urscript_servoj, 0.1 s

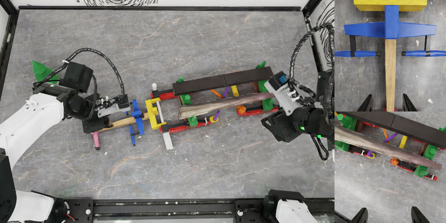R joints -6 59 61 -69 -17 -33, 225 -277 211, 41 25 -88, 52 -85 0, 54. L joints -16 90 53 -42 21 59, 269 167 68, 8 -39 -92, -97 -23 1, 36. Camera -7 5 853, 36 -2 -93, -1 -100 2
servoj([-0.1055, 1.0265, 1.0676, -1.2073, -0.2924, -0.5843]) # right
rq_move(105) # right
servoj([-0.2726, 1.5684, 0.9260, -0.7342, 0.3631, 1.0249]) # left
rq_move(156) # left

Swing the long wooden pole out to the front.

servoj([-0.1142, 1.0205, 1.0562, -1.1520, -0.3274, -0.5774]) # right
rq_move(103) # right
servoj([-0.2752, 1.5631, 0.9153, -0.7316, 0.3486, 1.0260]) # left
rq_move(154) # left
